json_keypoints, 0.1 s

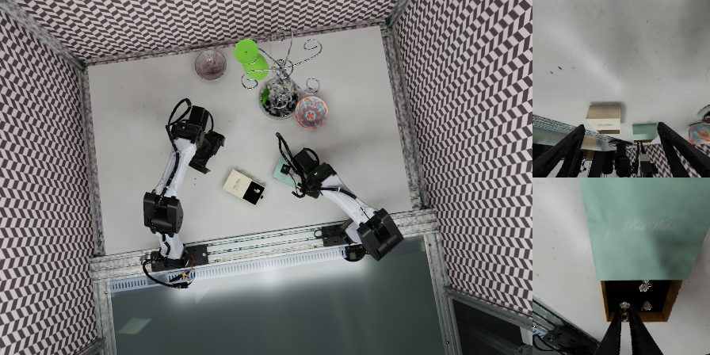R 192 -191 46, 2 1 -100, 85 -52 1, 10. L 325 128 87, -19 -25 -95, 81 -59 -1, 94. Camera 82 -18 1495, 10 -1 -99, -14 -99 0
{"right": {"points": [189.5, -191.6, 166.0, 178.7, -182.6, 45.8, 204.6, -198.5, 46.1]}, "left": {"points": [347.3, 157.7, 201.0, 370.7, 94.2, 86.7, 278.8, 161.6, 87.3]}}

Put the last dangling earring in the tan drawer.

{"right": {"points": [187.2, -192.9, 155.5, 174.3, -186.1, 35.6, 197.9, -200.5, 35.4]}, "left": {"points": [347.2, 157.6, 201.1, 370.8, 94.0, 86.8, 278.4, 161.7, 87.3]}}
